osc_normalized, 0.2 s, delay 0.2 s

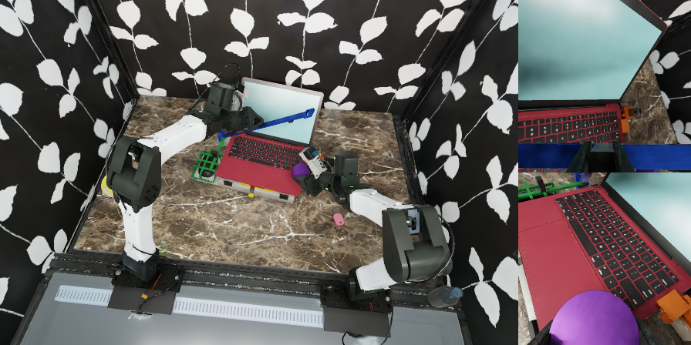R 346 -133 109, 54 65 -54, 77 -64 0, 56. L 480 24 196, 52 -67 -53, -26 -71 65, 16. Camera -175 -28 909, 54 4 -84, 9 -100 2

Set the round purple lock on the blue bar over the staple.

[0.000, 0.000, 0.000, 0.000, 0.000, 0.000, 0.69, 0.050, 0.004, 0.004, 0.005, 0.001, 0.063, 1.00]
